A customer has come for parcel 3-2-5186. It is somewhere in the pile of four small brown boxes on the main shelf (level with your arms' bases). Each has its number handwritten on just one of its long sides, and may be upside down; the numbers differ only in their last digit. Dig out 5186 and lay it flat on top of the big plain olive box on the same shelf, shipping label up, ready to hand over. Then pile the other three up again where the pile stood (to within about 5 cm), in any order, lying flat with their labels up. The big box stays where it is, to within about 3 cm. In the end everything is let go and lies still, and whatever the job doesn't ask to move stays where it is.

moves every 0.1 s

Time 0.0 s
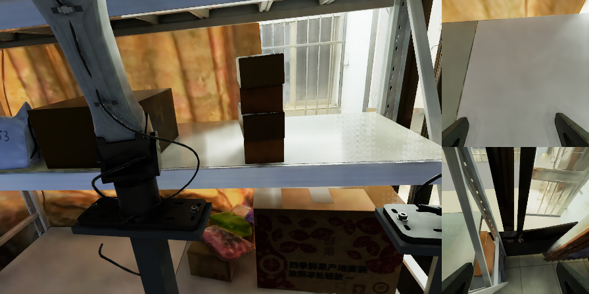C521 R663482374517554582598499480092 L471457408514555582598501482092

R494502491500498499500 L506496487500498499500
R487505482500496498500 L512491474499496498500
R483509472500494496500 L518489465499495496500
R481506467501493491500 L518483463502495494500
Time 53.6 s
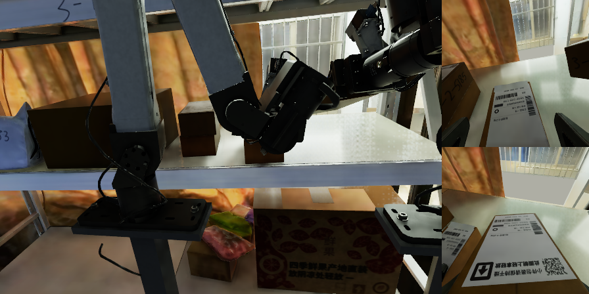C521 R568522387486540591599501516082 L528536386508512599598516490091

L500502499500501504500
L500502499500501504500
L500502499501501504500
L500502499501501504500
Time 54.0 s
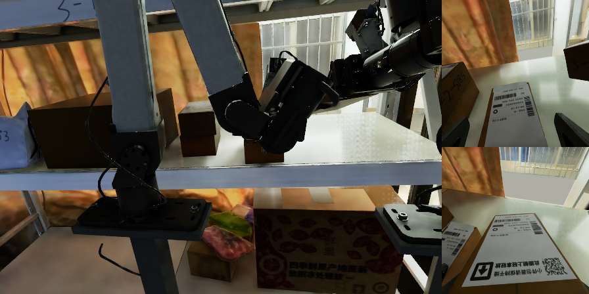C521 R568522387486540591599501516082 L528535386508511599598514490091

L499503499500501506500
L499503499500500506500
L500501499500500504500
hold
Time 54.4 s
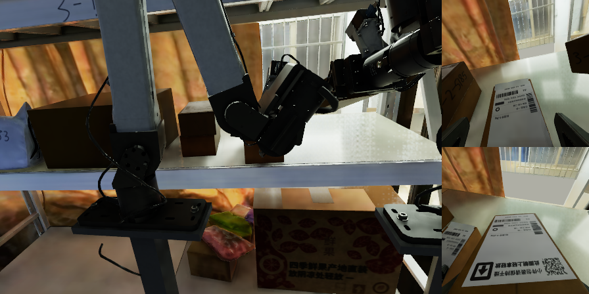C521 R568522387486540591599501516082 L527537386508512599598519490091

L502498499
L502497499
L503497499
L503497499
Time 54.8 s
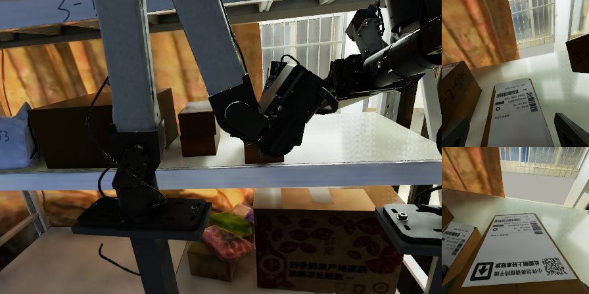C521 R568522387486540591599501516082 L527537386508512599598519490091

L503497499
L503497499
L503497499
L503497499
L503497499
L503497499
L503497499
L503497499
L502497499
L502497499
L502497499
L503500500
L505503501
L505505501
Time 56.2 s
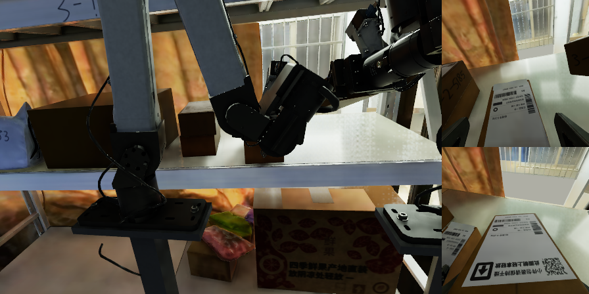C521 R568522387485540591599501516082 L528537386508512599598517490091

L502507502501500503500
L500507503
L496509503500500505500
L493511502500500507500
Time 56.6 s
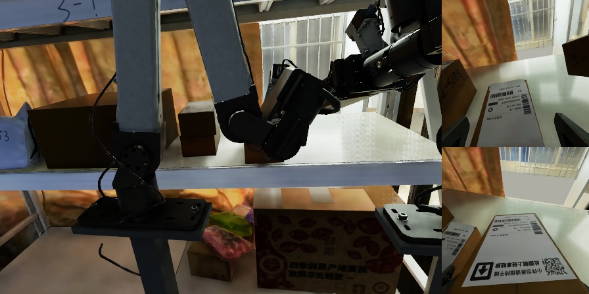C521 R568522387485540591599501516082 L529538387508511599598515491091

L493513501500500505500
L492515501499500506500
L491515501499500506500
L492514501499500504500
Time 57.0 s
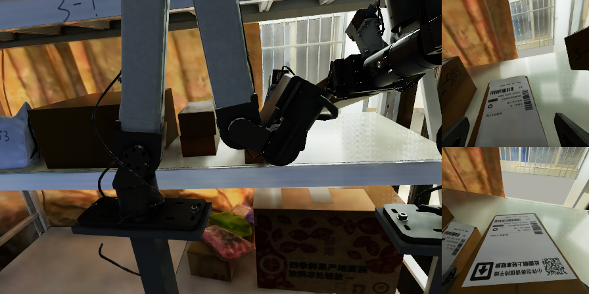C521 R568522387485540591599501516082 L529541387508511599598516491091

L492515500499501504500
L493515500499501504500
L493512500499501505500
L493514500499500503500
